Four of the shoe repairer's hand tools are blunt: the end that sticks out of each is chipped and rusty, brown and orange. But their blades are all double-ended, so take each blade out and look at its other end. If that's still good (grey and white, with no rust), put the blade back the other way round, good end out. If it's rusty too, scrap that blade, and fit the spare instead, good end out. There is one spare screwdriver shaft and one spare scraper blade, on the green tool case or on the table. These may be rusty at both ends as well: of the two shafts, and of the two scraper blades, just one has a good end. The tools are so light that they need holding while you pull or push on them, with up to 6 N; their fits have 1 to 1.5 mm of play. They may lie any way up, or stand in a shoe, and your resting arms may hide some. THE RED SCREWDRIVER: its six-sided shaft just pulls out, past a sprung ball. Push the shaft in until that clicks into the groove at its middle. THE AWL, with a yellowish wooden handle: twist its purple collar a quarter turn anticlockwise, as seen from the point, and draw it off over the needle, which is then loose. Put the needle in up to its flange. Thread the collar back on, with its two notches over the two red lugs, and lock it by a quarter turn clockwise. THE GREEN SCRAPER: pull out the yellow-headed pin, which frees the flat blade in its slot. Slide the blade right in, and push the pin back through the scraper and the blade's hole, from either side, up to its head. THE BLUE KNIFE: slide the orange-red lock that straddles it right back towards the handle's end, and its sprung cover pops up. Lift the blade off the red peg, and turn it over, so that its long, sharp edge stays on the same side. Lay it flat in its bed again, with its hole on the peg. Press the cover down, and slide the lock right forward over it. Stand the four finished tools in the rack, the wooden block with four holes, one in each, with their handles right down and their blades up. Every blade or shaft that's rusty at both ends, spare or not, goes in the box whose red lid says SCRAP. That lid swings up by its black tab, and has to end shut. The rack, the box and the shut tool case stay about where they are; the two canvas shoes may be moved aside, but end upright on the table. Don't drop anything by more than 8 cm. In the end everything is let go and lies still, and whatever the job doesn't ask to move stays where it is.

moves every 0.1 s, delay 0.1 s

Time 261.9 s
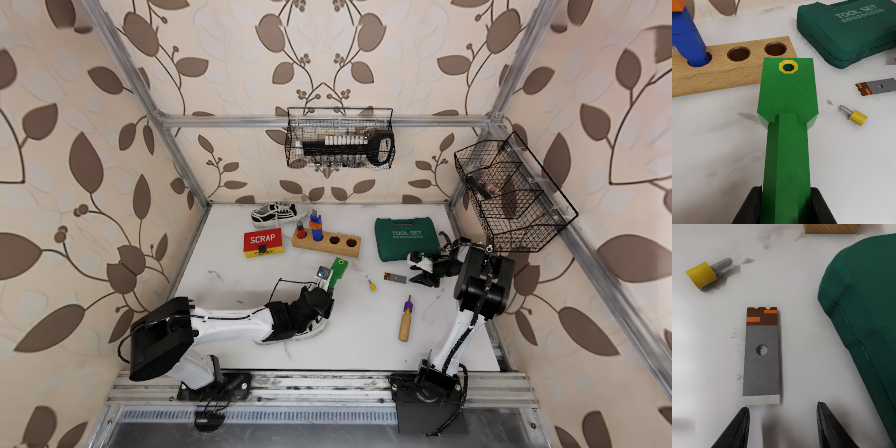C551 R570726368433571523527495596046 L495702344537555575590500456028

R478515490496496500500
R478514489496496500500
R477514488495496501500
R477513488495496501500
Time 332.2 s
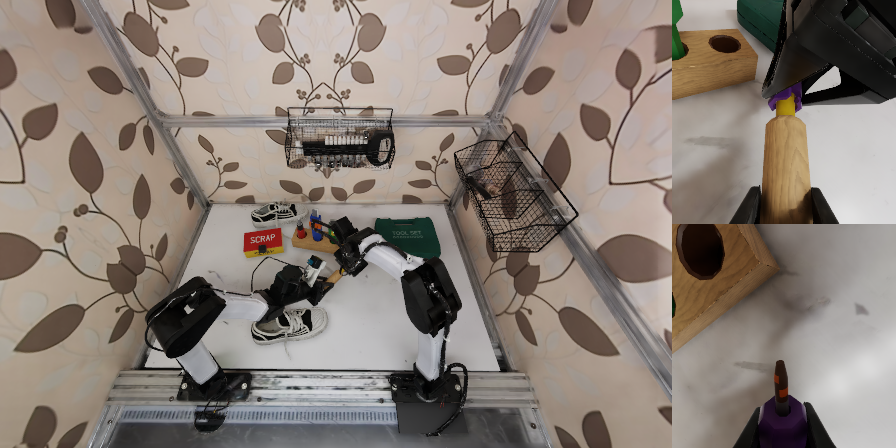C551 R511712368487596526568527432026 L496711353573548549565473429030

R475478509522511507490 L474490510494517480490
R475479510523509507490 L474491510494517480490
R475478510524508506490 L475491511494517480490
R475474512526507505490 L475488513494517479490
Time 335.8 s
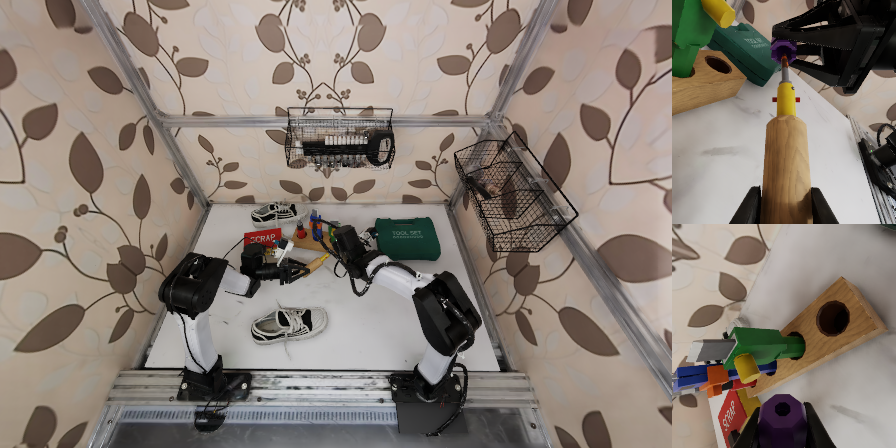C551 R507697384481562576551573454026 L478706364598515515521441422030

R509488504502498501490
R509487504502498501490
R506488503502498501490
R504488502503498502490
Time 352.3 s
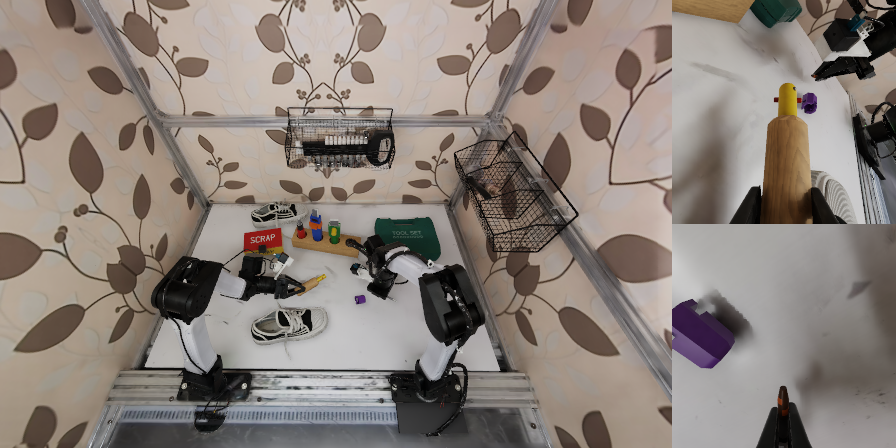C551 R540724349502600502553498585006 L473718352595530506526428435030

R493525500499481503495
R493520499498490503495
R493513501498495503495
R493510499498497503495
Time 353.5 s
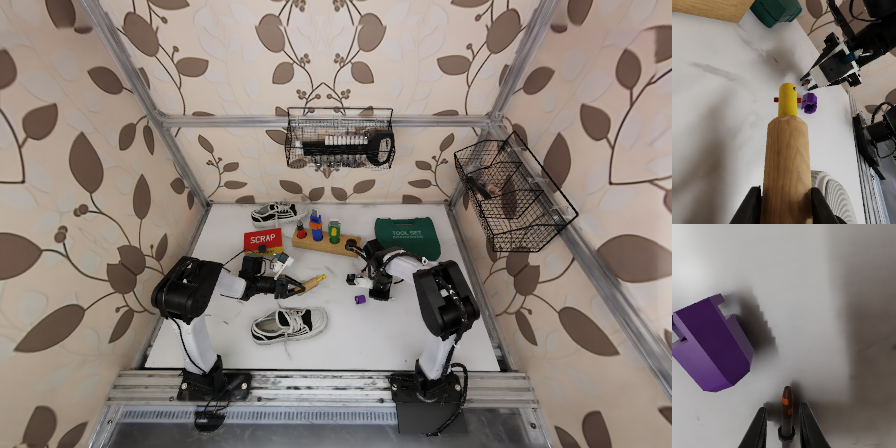C551 R538730349499600502523499597022 L473718352595530506526428435030

hold
hold
R501491499
R501483499
R501474499
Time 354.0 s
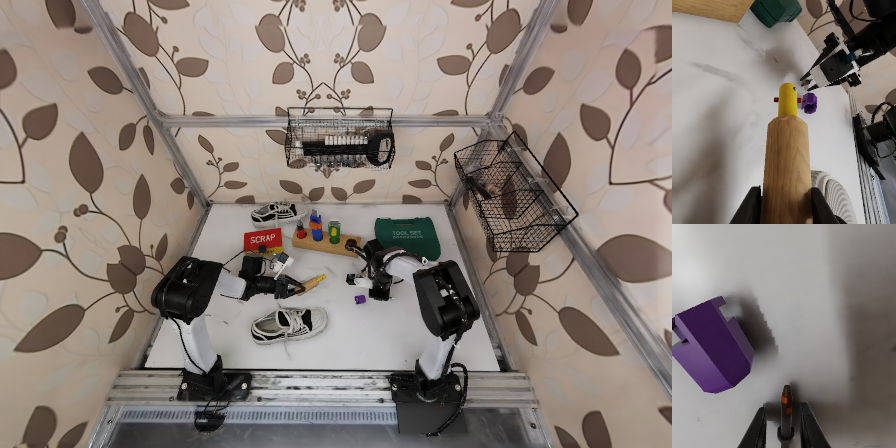C551 R538730349499600501523499597022 L473718352595530506526428435030

R500466502
R503467504504500508500
R508472502506500515500
R514479498506500520500
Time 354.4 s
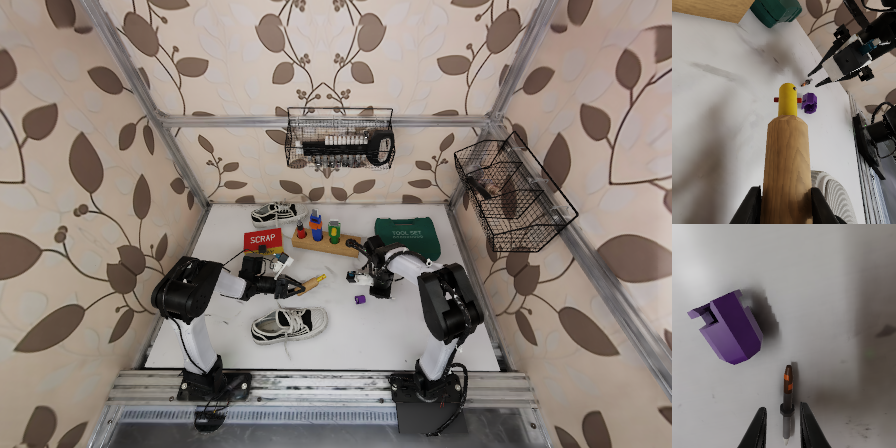C551 R539724349496600501523500597022 L473718352595530506526428435030

R514485496506499523500
R509486498507496525500
R505485500509495526500
R504483502510495526500
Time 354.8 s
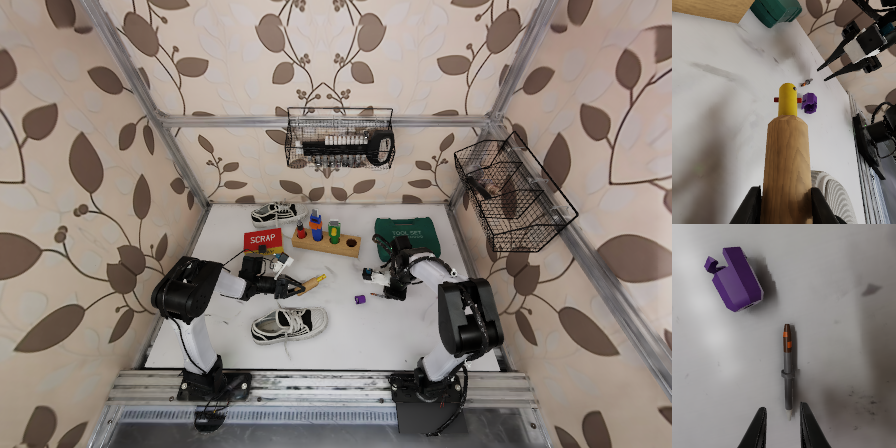C551 R546721347476597504526502596022 L473718352595530506526428435030

R504482501511495527500
R503482501510495526500
R502484500510495523500
R499484500509495520500
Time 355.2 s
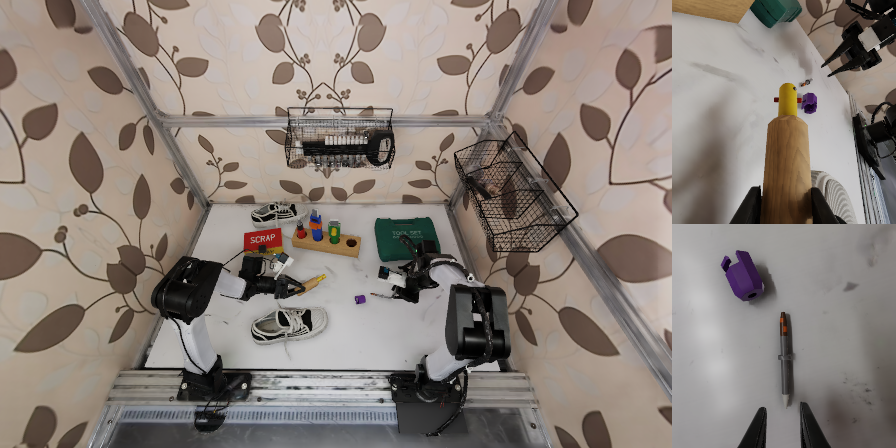C551 R551719347454588510526503596022 L473718352595530506526428435030

R496487499507495514500
R496489497505496513500
R498491495503496513500
R501492494502498514500
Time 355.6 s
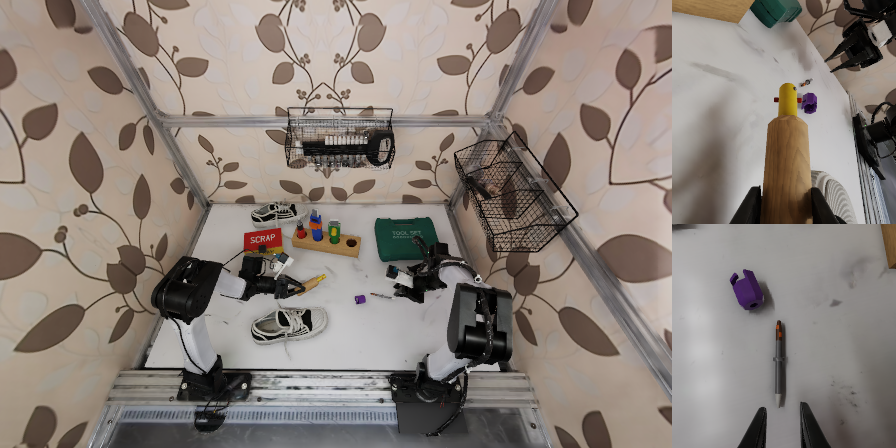C551 R552716348442580515523499597022 L473718352595530506526428435030

R502493494502498515500
R499492495502498512500
R496492495501498508500
R494493496500498505500
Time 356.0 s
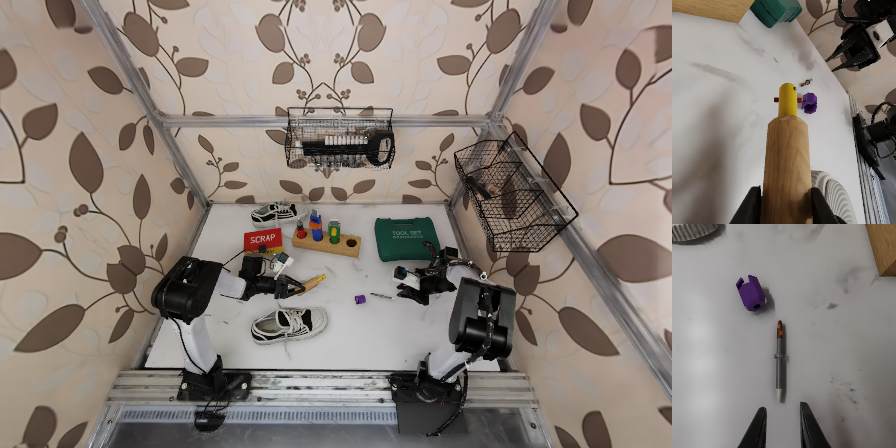C551 R554716347435574516523499597022 L473718352595530506526428435030

R495494497499499504500
R496494497499499504500
R497495498499500503500
R497496499
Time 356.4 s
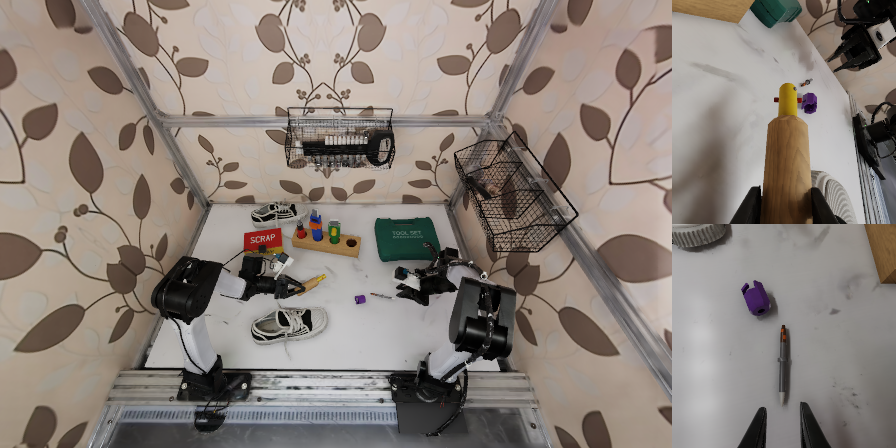C551 R553715346432572516521499598022 L473718352595530506526428435030

R498497500
R500497501
R501498501
R501498502
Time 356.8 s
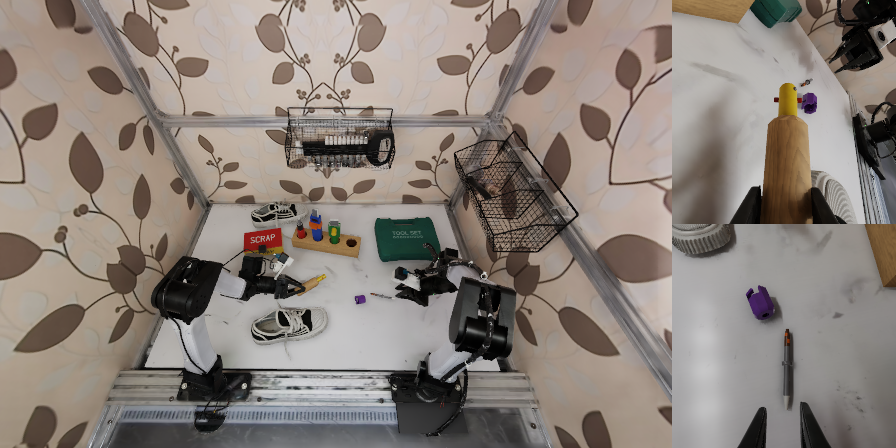C551 R553715346431571515521501598022 L473718352595530506526428435030

R500499502
R500499502
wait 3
R496514503
R492528505500502499500
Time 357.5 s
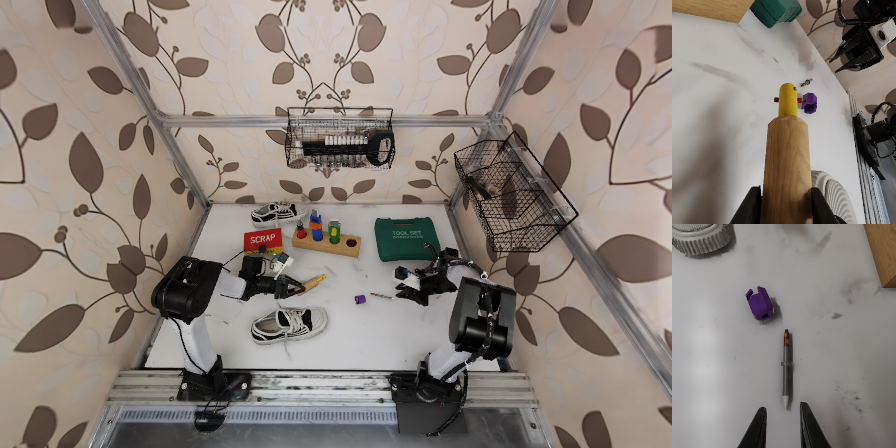C551 R553714346431571515522500598022 L473718352595530506526428435030

R490536505
R488537501
R491530503
R492526504
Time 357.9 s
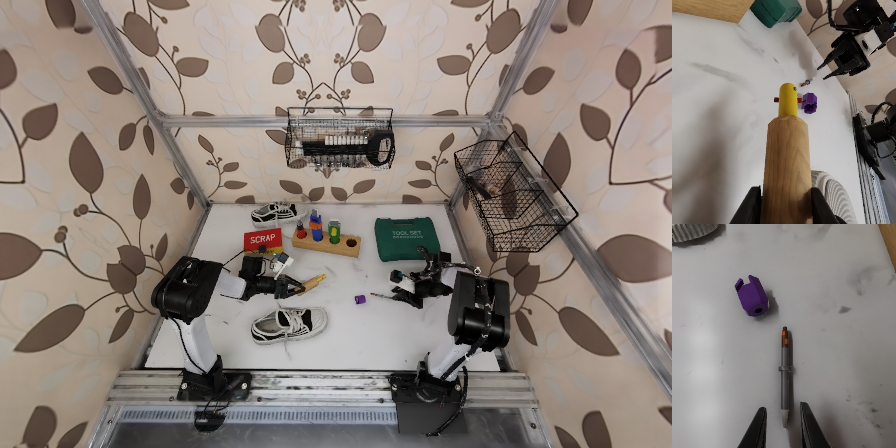C551 R550722347431571515523501597022 L473718352595530506526428435030

R491526503
R493523500
R495519499
R498513498
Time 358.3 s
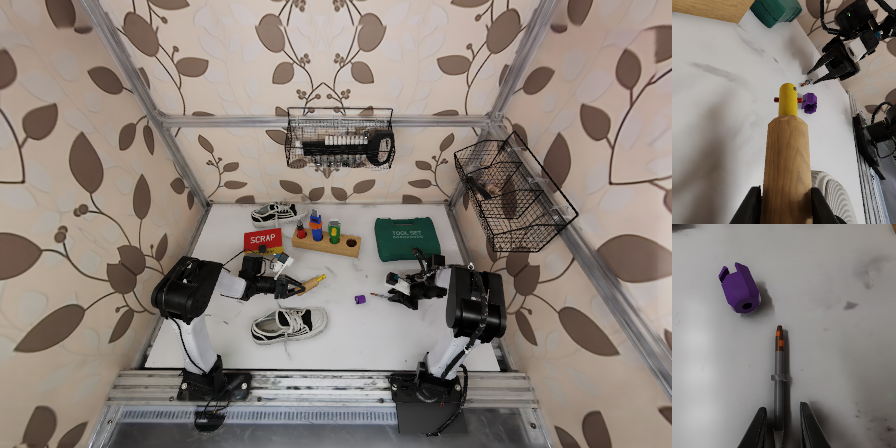C551 R548728348431571517524500597022 L473718352595530506526428435030

R498510497
R497508495
R497508493
R497508493
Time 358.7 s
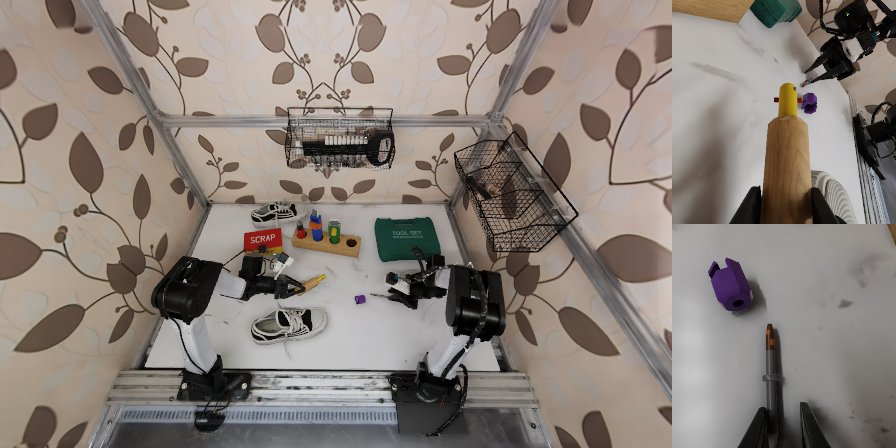C551 R549729350432571518524498597022 L473718352595530506526428435030

R497508492
R497507494
R498506495
R499506495498499499478
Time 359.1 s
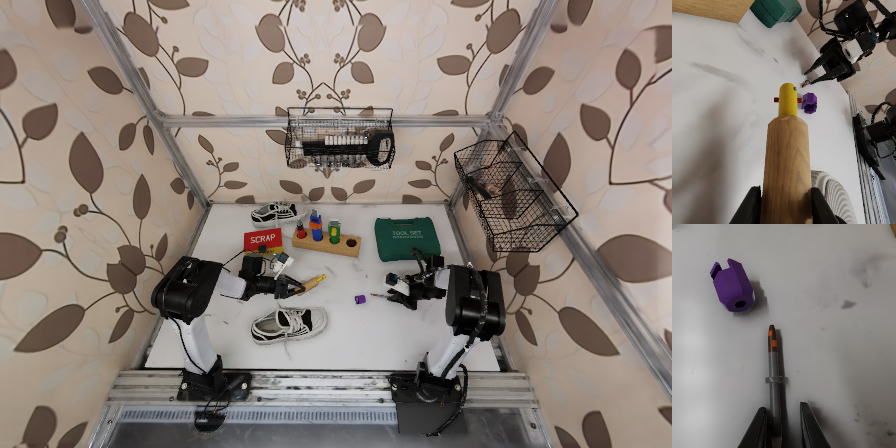C551 R548729349431570518524498597022 L473718352595530506526428435030

R500506495498500499478
R503506498499500497492
R504506499500500497495
R504506499499500497495
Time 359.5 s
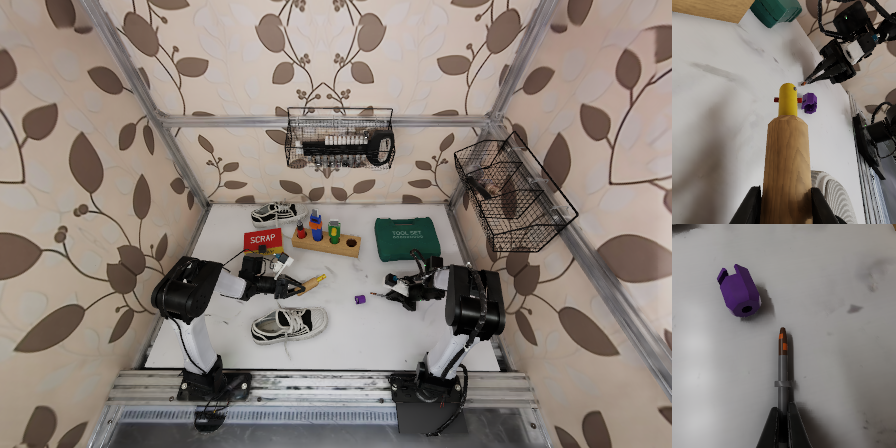C551 R547730348430569517524500597006 L473718352595530506526428435030

R504506498499500497495
R504494499499500497495
R504482498499500497495
R504471498499500497495
R503460500
R503463505503500498495
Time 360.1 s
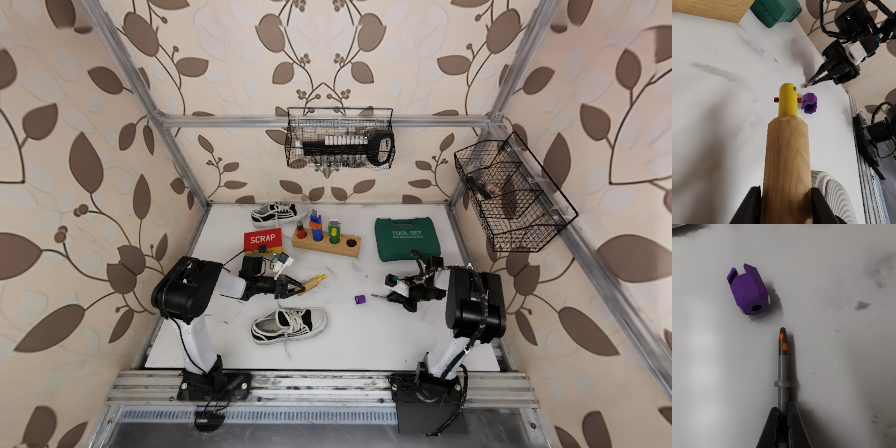C551 R547727346431571515524503597006 L473718352595530506526428435030

R502473505503500499495
R501485502
R501488503
R501488505
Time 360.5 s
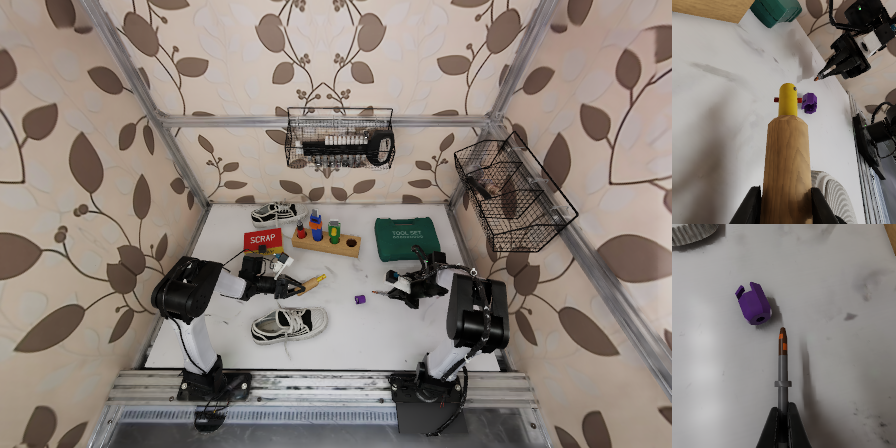C551 R547722346432572515523502597006 L473718352595530506526428435030

R502488507503500500495
R502491506503500500495
R501495504
hold
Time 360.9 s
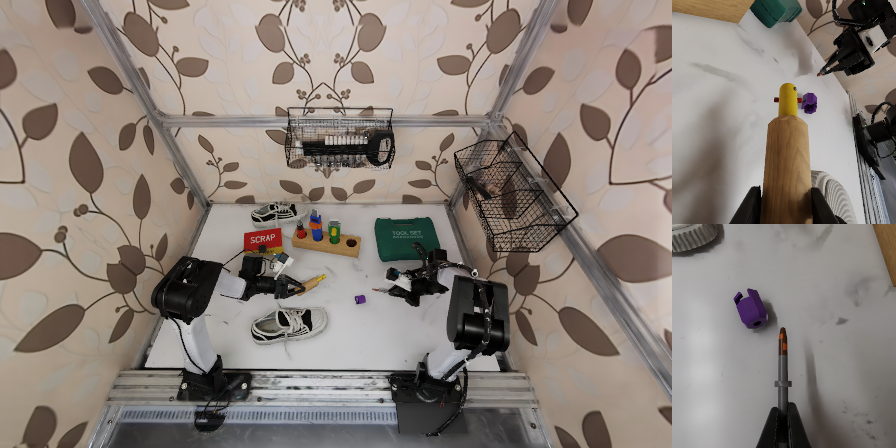C551 R548720348432572516523501597006 L473718352595530506526428435030

hold
hold
R490497510501493499495 L506500502501504500490
R479494520501486498495 L513500503502509499490
R480496519501486498495 L512500503501509499490
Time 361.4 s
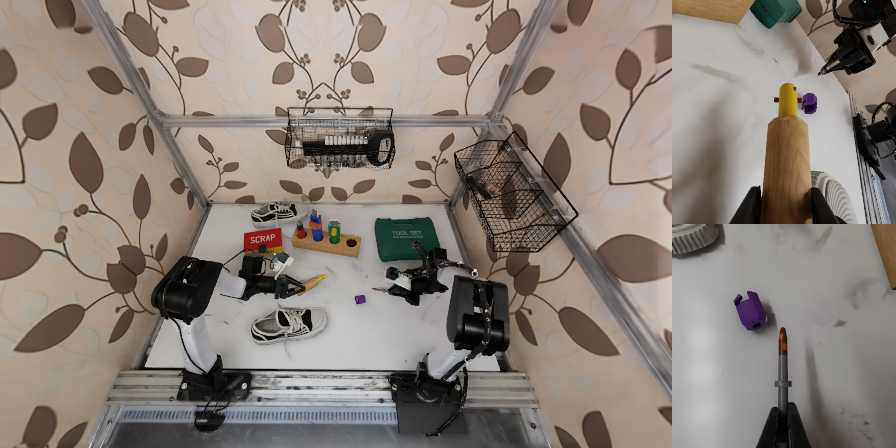C551 R547719348432572515523501597006 L473718352595530506526429435030

R477501518499484498495 L508505497498507499490
R476504513496482496495 L502511489494504500490
R480505510496485497495 L501513489493503501490
R477503513498483496495 L501512491494502501490
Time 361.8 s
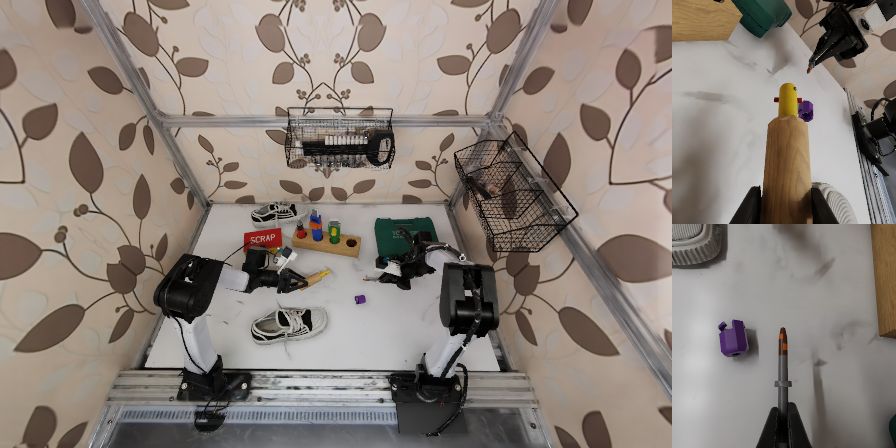C551 R538715358431572505504496600006 L476715355596529502522433429030

R478504512496482495495 L501511491494502501490
R482506510496485496495 L501509493496502500490
R479506511497483496495 L501505495
R479506508495481495495 L500502498
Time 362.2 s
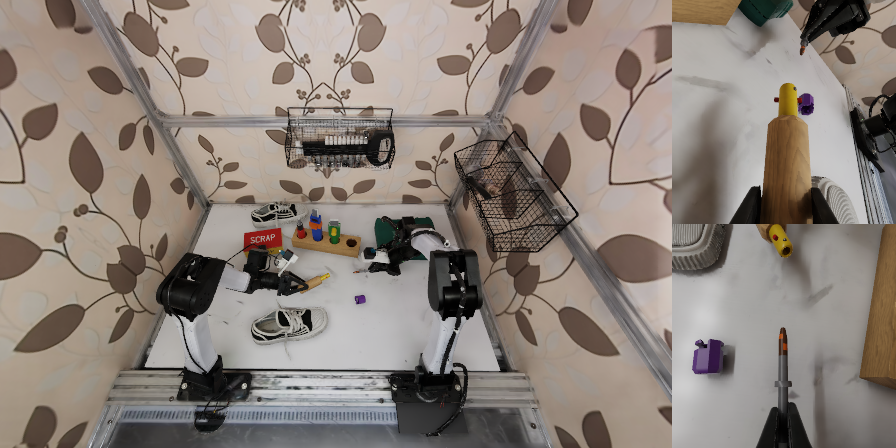C551 R531713366433574496487494599006 L476718353596529499521430432030

R483506508496484495495
R481507507496484495495
R485508501494485495495
R485508505494485495495
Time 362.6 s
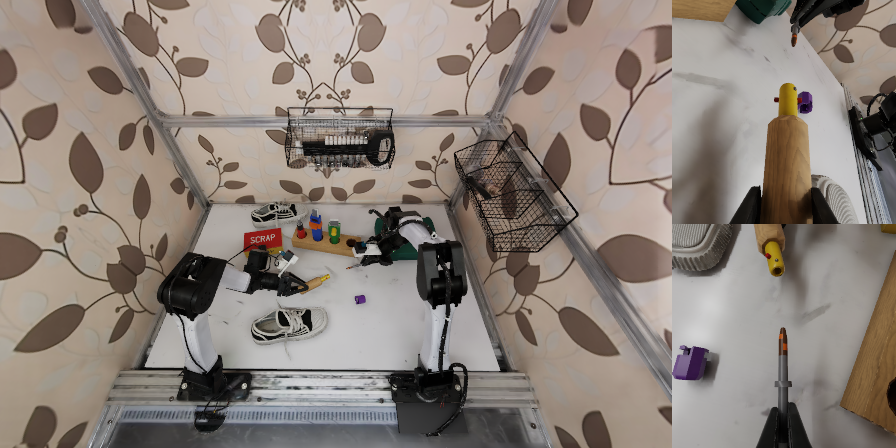C551 R525711371436576488473493596006 L476718353596529499520430432030

R489510501494488496495
R491513490493492496495
R492513485493495496495
R491513486494497497495
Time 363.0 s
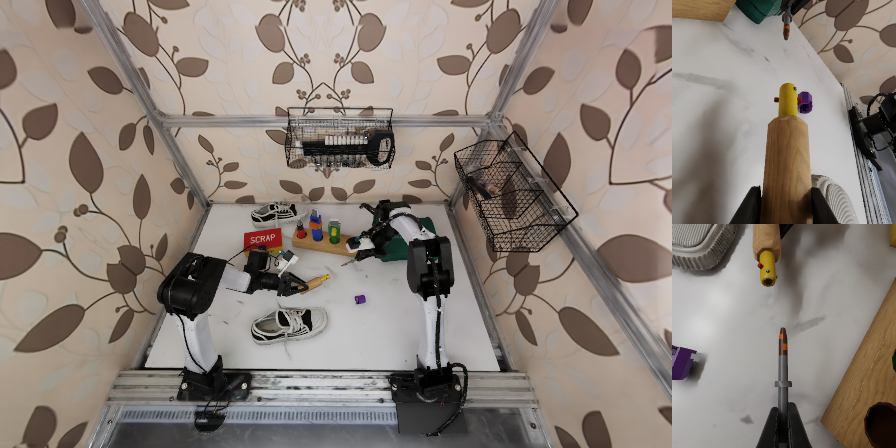C551 R520710375440578480462494592006 L476718353596529499520430432030

R490514488495498498495
R491514489495499498495
R492514490496500498495
R491512491497500498495
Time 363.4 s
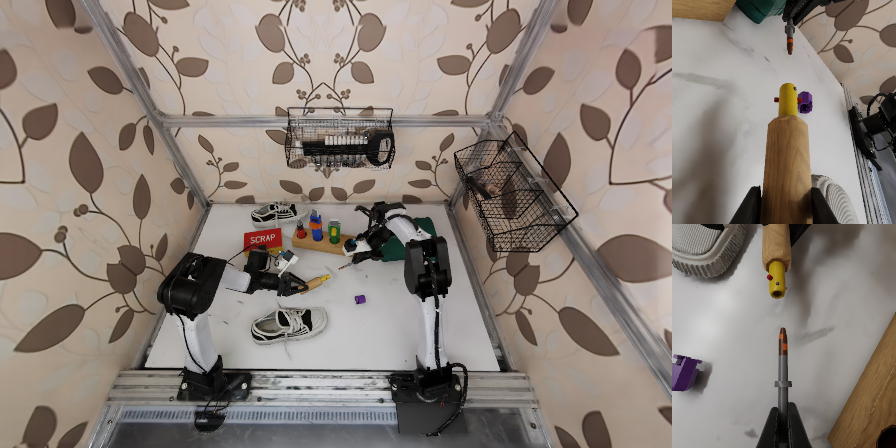C551 R517711372441578477459496591006 L476718353596529499520429432030

R492510493497500498495
R495507495
R497506497
R499506498
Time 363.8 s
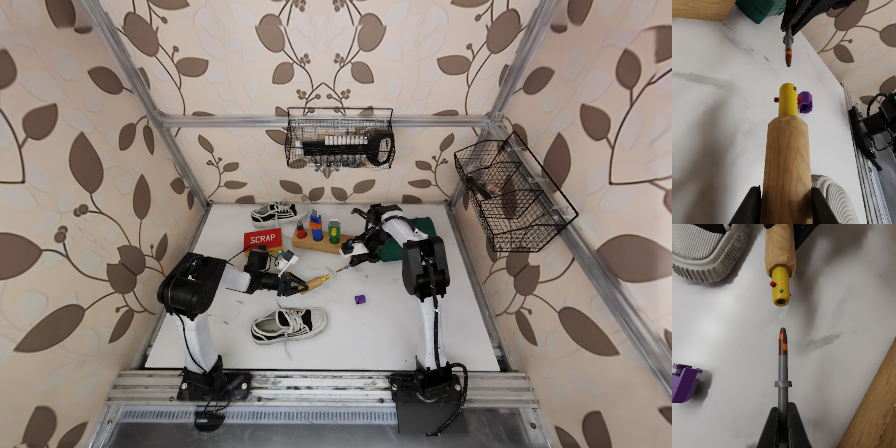C551 R515712371442578476459498591006 L476718353596529499520429432030

R499506498
R499506498
R499506497
R500506497
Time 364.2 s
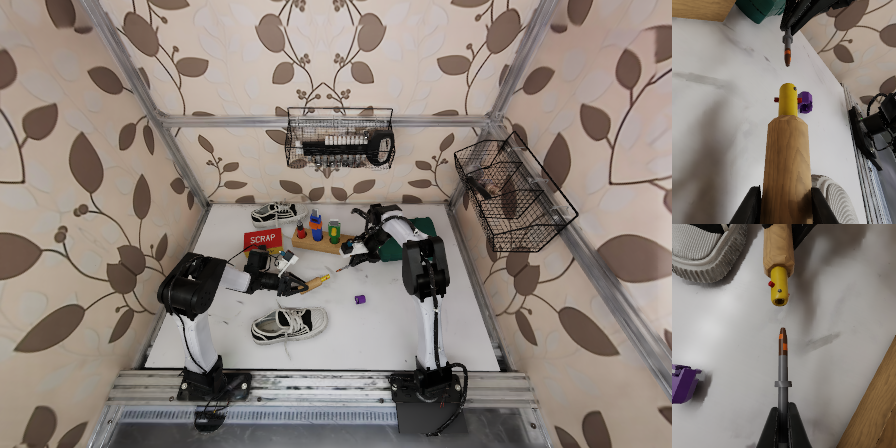C551 R515713371442578476460498591006 L476718353596529499520429432030

R500505497
R501503499
R501502500
hold
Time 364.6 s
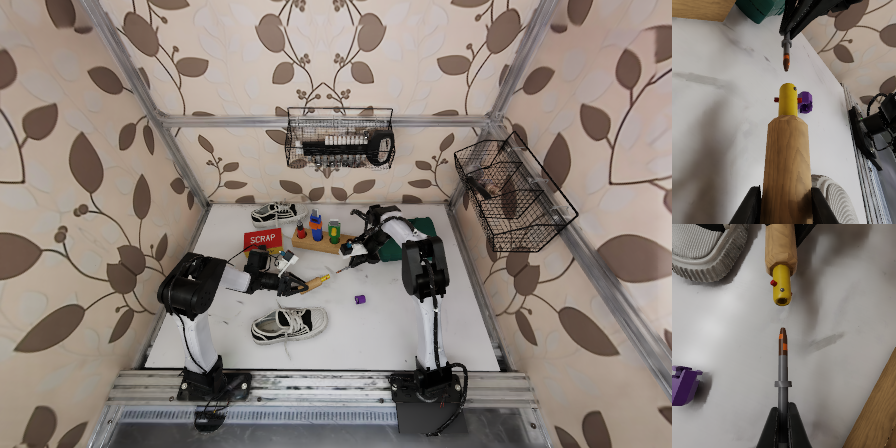C551 R515714370443578475459499591006 L476718353596529499520429432030

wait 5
R496501498
R493501497
R490501496
R492501496
R492499497500499500495
R493498498
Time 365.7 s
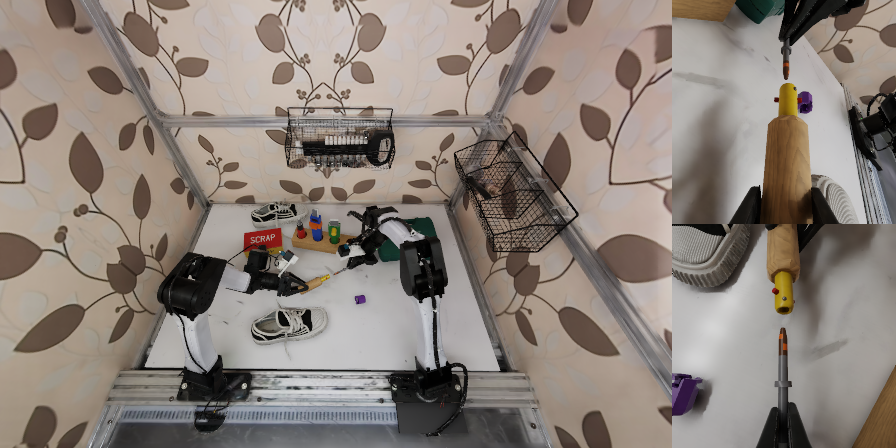C551 R513714369443578474459500591006 L476718353596529499520429432030

R491497498
R491497498
R493497499
R496497500
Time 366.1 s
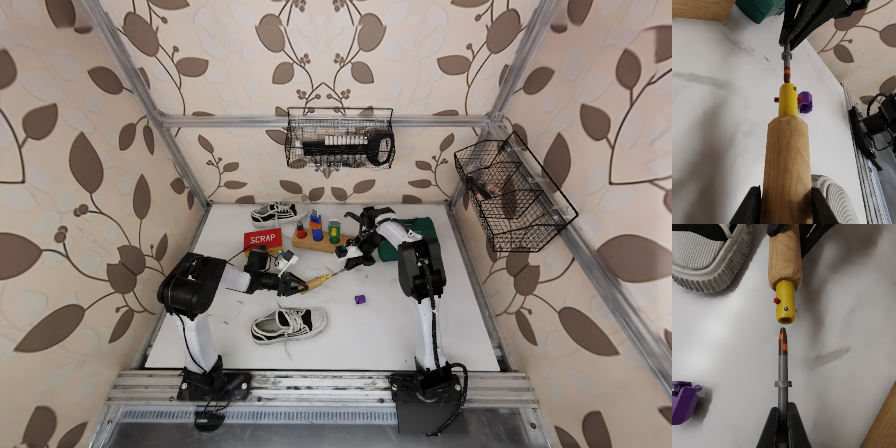C551 R511714368444578473458501591006 L476718353596529499520429432030

R498497501
R499497501
R499497500
R499497500
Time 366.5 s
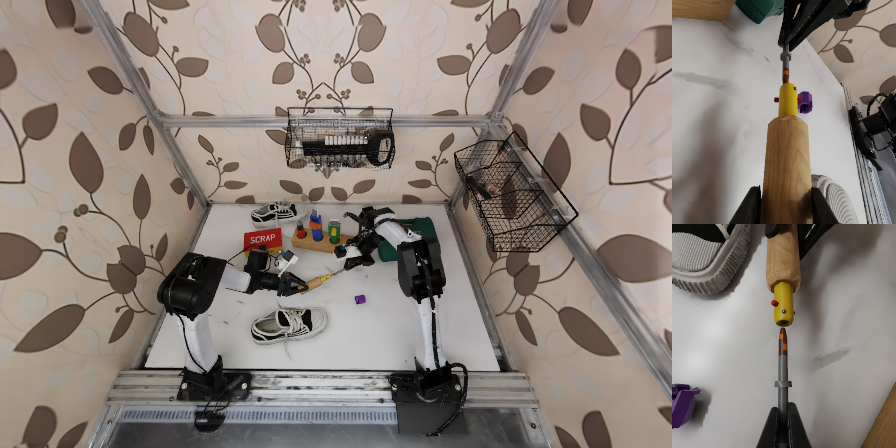C551 R510715368444578474458501591006 L476718353596529499520429432030

R499497500
R499496501
R499496501
R499496500
R499496500
R499496501
R500496501
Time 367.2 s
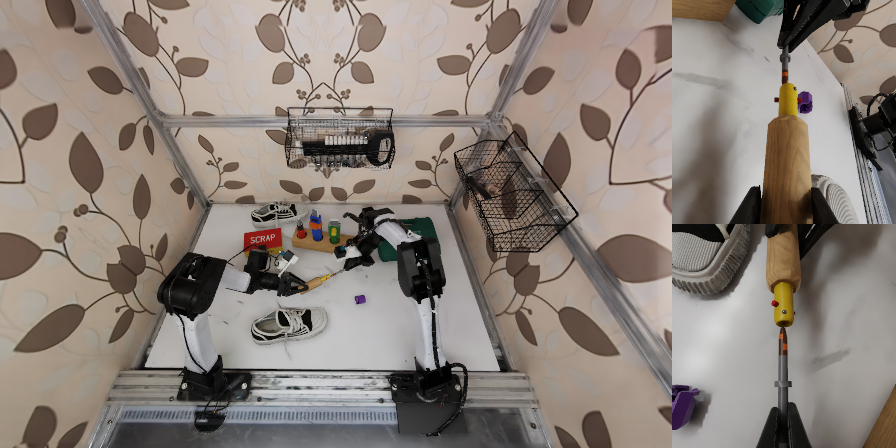C551 R510715368444578474458501591006 L476718353596529499520430432030

R500497500
hold
hold
hold
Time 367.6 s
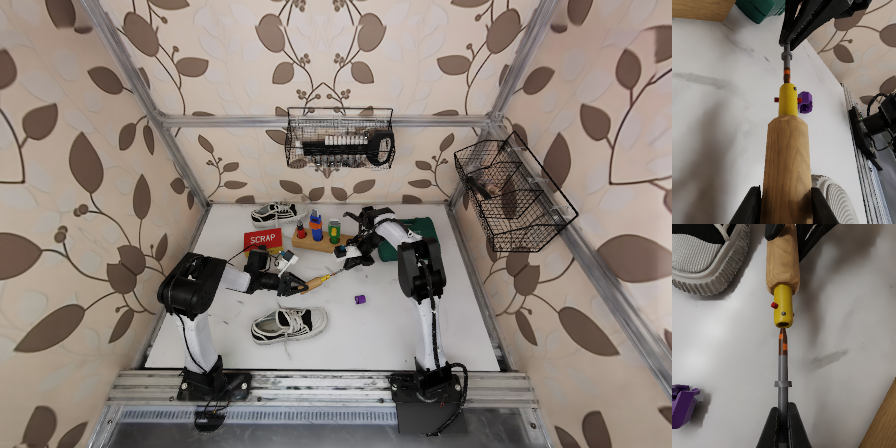C551 R510714368443578474458500591006 L476718353596529499520430432030

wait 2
R498501499
R495501498
R496501498
R496501498
R498501499
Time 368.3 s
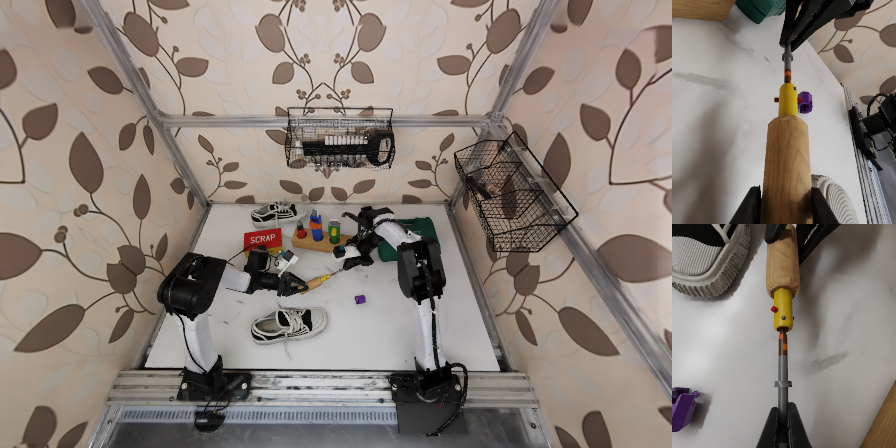C551 R509714368444578474458500591006 L476718353596529499520430432030

hold
R495501498
R491502496
R486502494
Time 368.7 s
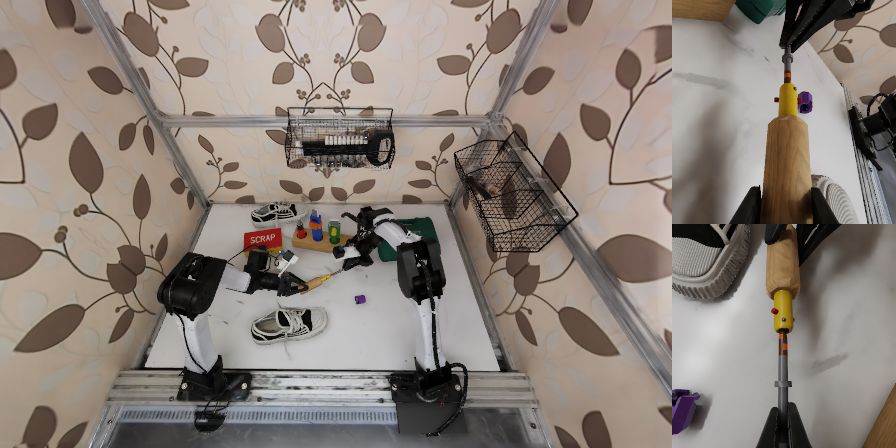C551 R509714367444578474458500591006 L476718353596529499520430432030

R484503493
R485503493
R490503496
R493502497
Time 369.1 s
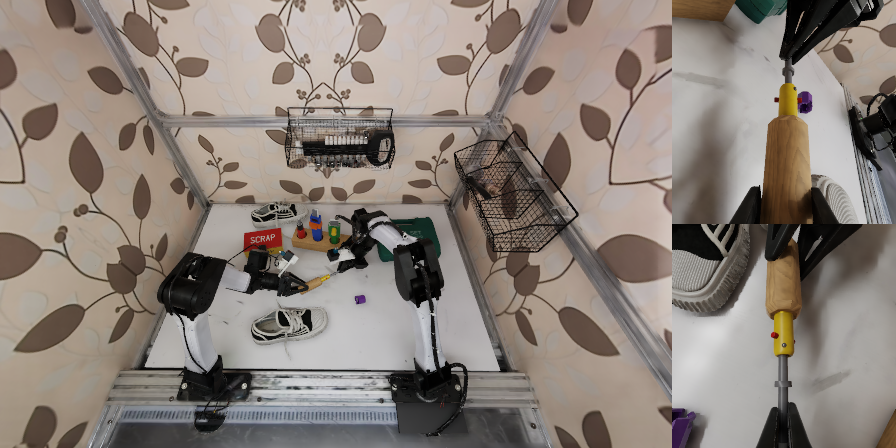C551 R504714365444579474458499591006 L476718353596529499520429432030

R493502497
R492502496
R491502496
R490503496
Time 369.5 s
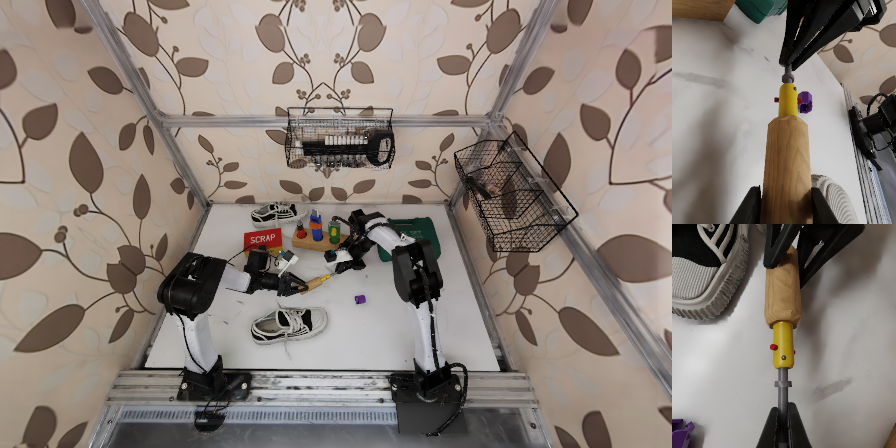C551 R502715364444579474458500591006 L476718353596529499520429432030

R493503497
R496502498
R498501499
R498501499
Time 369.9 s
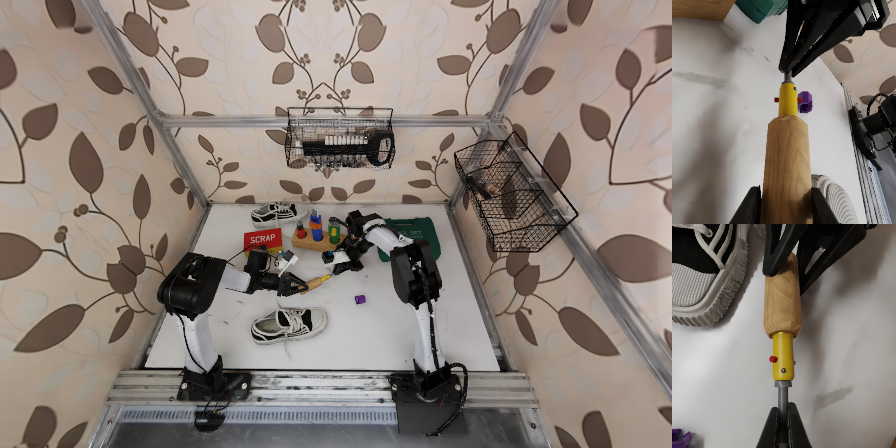C551 R500715364444579475458500591006 L476718353596529499520429432030

R498501499
R498501499
R498501499
R498501499
R498501499
R498501499
R498501499
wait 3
R499501499500499500518
R499501499500499500518
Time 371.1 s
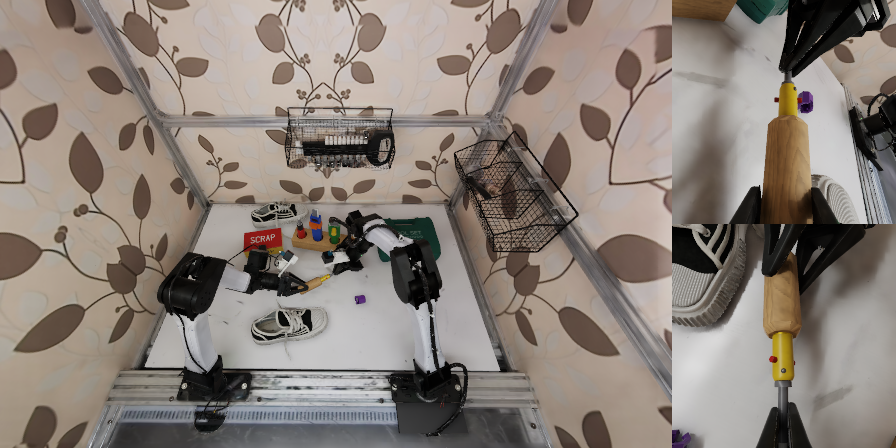C551 R500715364443579475459499591006 L476718353596529499521429432030

R499501499500499500514
R503501502
R506501504
R506501504
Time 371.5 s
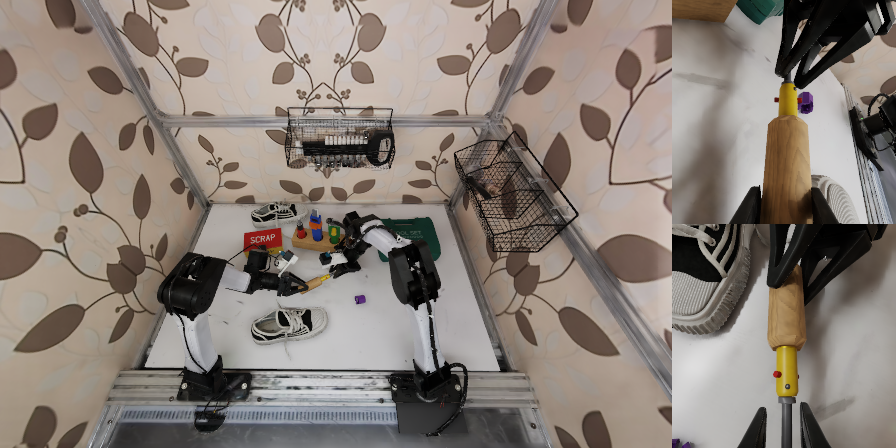C551 R498715362443578474457499590022 L476718353596529499521430432030

R519482509
R531463515
R528465514
R519477507
R519489484497501502525
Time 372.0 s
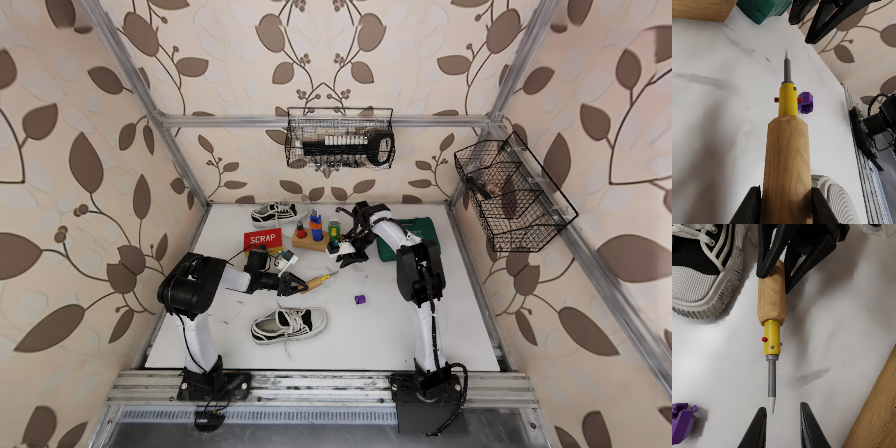C551 R505707369442578477460497592022 L476718353596529499521430432030

R522486472496504506525
R523483473497505508513
R526482481501508511500
R526489483503509513500
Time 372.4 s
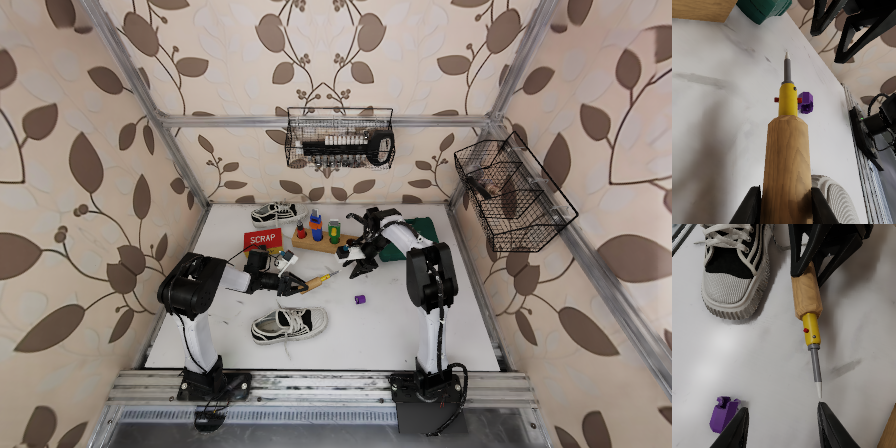C551 R512704360438575474464502593047 L476718353596529499521430432030

R522497482501507512500
R521505483502507512500
R518508488503507512500
R518511485503506512500
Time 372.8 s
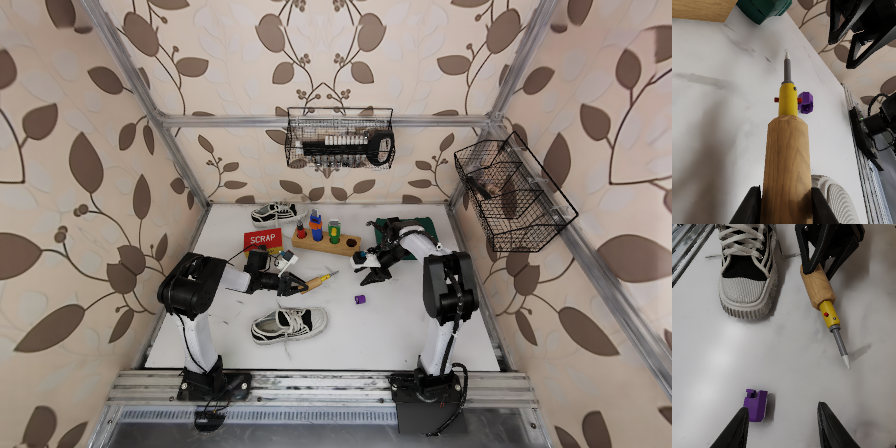C551 R521705352429567479473501596047 L476718353596529499521430432030

R511505494504504509500
R507504498505503507500
R506505499505502506500
R507507496504502506500
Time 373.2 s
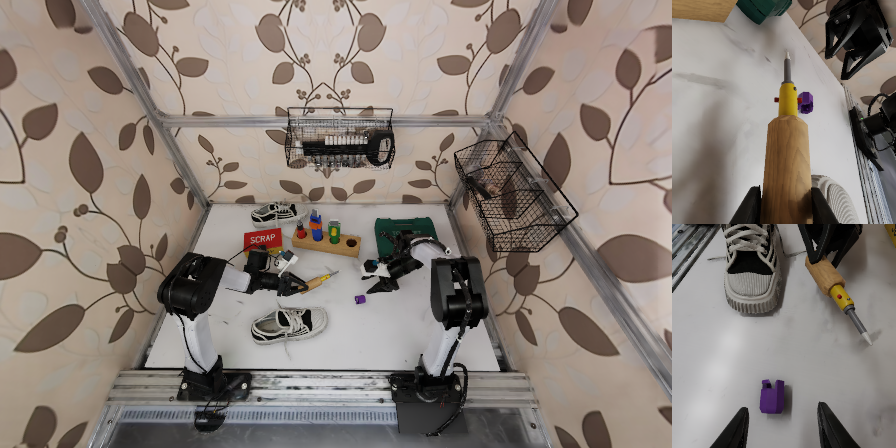C551 R526709348423561484479500598047 L476718353596529499521430432030

R507506497503502505500
R506505499503502504500
R504503499503501503500
R504503498502501503500
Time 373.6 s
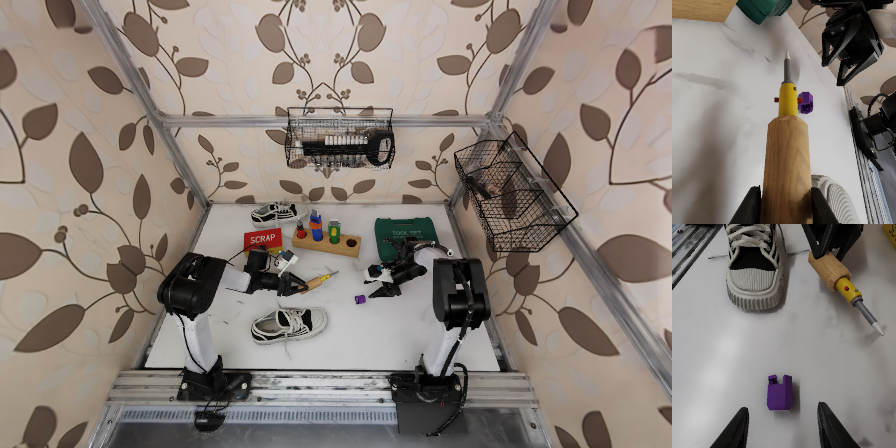C551 R528712346420558486482499598047 L476718353596529499521430432030

R505504497502501503500
R505504497502501503500
R504503498502501503500
R502501500
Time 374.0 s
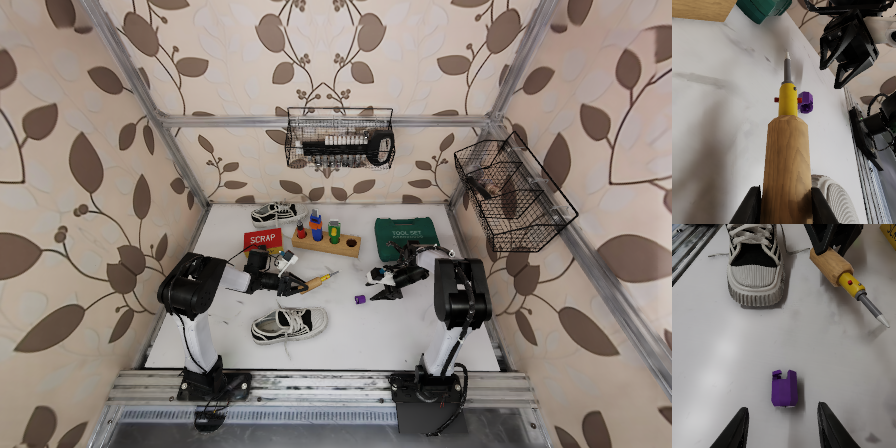C551 R529714345419557487483498599047 L476718353596529499520430432030

hold
hold
hold
hold
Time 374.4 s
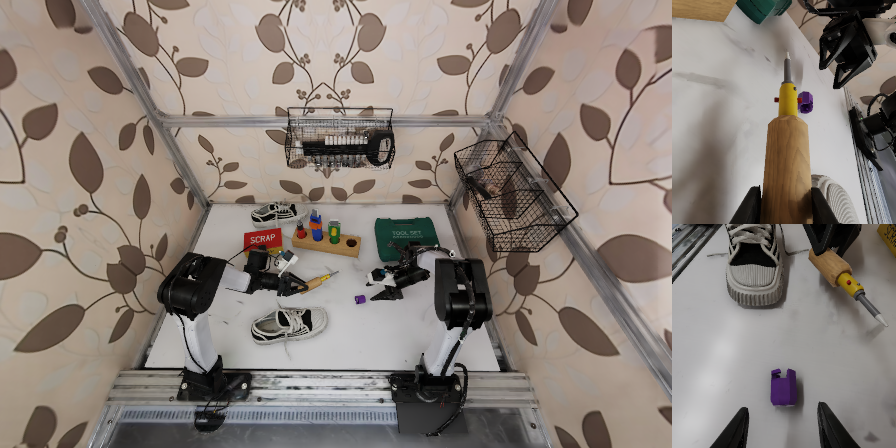C551 R529714345418556488483496599047 L476718353596529499520430432030

hold
hold
hold
hold
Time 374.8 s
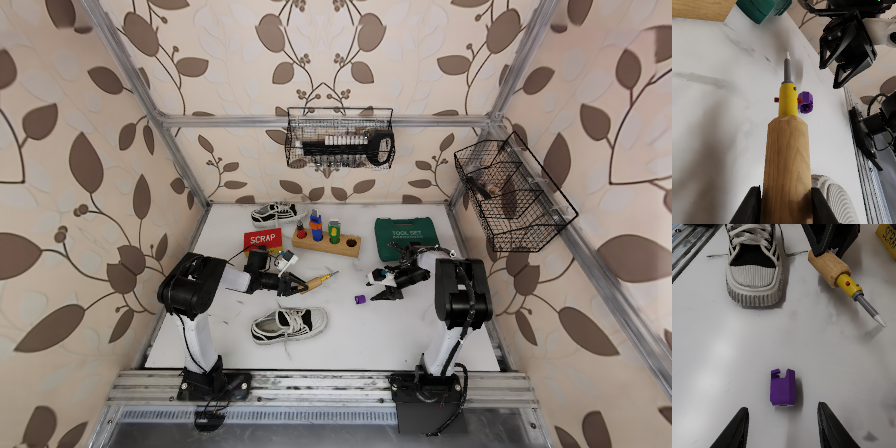C551 R529714345418556489483496599047 L476718353596529499520430432030

hold
R494513499498500500500
R487527499
R484534499497499500500
R483533501
R485526503
